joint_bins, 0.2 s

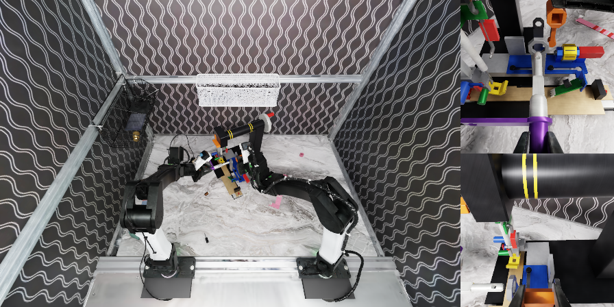R joints 40 109 65 23 14 6, 443 16 170, 85 40 -34, 42 -91 -2, 23. L joints -1 100 59 -11 49 46, 402 170 125, 39 -75 -53, -90 -44 -4, 16. Camera -125 62 900, 63 0 -78, 0 -100 0

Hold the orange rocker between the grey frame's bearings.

128 132 124 136 127 128 0 125 130 129 133 128 124 0
